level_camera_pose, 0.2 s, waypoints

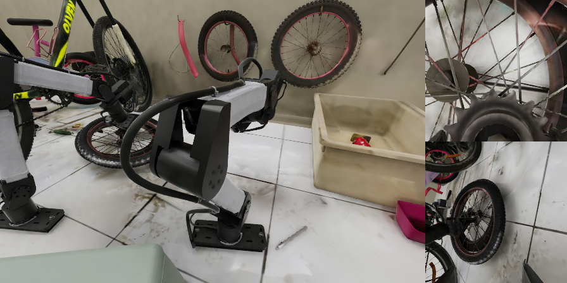R 30 223 583, -55 38 74, 57 82 0, 51. L -396 350 771, -8 83 55, 93 26 -25, 81. Camera 494, 0 48 88, 100 1 0
R508556396445538574557582500051 L401588443492583555593526475081

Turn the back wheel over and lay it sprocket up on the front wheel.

R507556396445539574557582499051 L401587444490581558594527478039
